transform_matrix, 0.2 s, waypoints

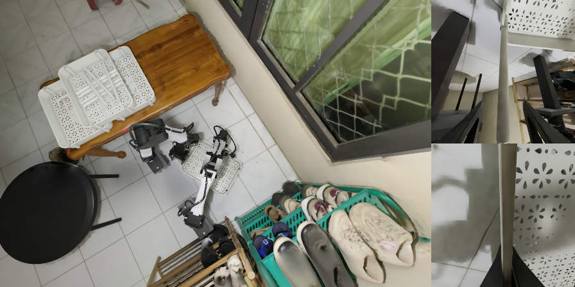R 389 7 63, -3 -18 -98, -93 -36 10, 4. L 112 111 287, -56 -30 -77, 47 -88 0, 61. Camera 236 -124 1402, 12 16 -98, 79 -62 0
right matrix: 0.368 -0.929 -0.034 0.389 -0.916 -0.356 -0.184 0.007 0.159 0.099 -0.982 0.063; gripper: 0.004
left matrix: 0.676 0.474 -0.564 0.112 0.366 -0.881 -0.302 0.111 -0.639 -0.002 -0.769 0.287; gripper: 0.061

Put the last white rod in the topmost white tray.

right matrix: 0.343 -0.939 -0.029 0.387 -0.922 -0.330 -0.202 -0.002 0.180 0.096 -0.979 0.055; gripper: 0.000
left matrix: 0.674 0.474 -0.566 0.111 0.366 -0.880 -0.301 0.111 -0.642 -0.004 -0.767 0.287; gripper: 0.060
